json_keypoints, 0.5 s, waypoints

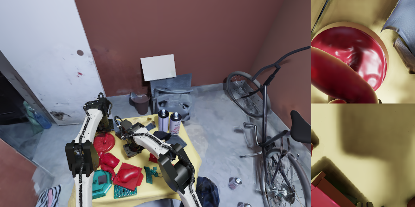R 347 53 80, 6 17 -98, 46 -88 -12, 4. L 487 218 99, 9 10 -99, 20 -98 -8, 20. Camera -63 -48 889, 69 -4 -72, -8 -100 -2
{"right": {"points": [338.9, 33.1, 198.4, 341.0, 63.6, 81.7, 352.2, 42.3, 78.8]}, "left": {"points": [476.7, 205.5, 217.9, 491.3, 197.9, 97.4, 483.1, 237.3, 100.7]}}

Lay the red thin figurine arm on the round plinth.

{"right": {"points": [344.6, 37.9, 157.2, 348.0, 64.1, 39.5, 358.7, 43.0, 37.5]}, "left": {"points": [488.6, 204.6, 182.3, 493.3, 204.0, 61.7, 488.5, 228.6, 64.0]}}
